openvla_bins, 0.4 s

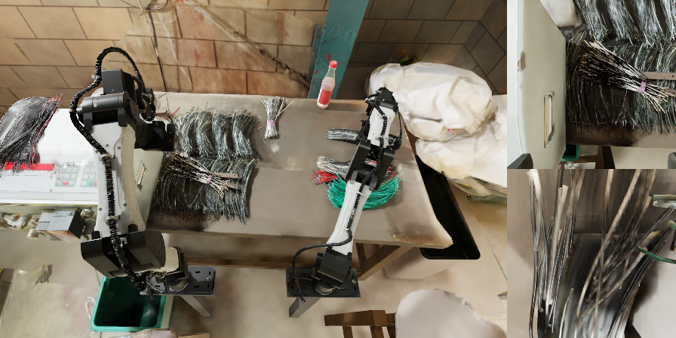R 446 -110 1115, 15 35 93, -55 81 -22, 45. L -259 -68 726, -1 12 99, 100 2 1, 94. Camera 877, 1 -56 -83

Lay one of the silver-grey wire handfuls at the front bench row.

113 119 95 130 119 112 93 128 128 128 128 128 128 255
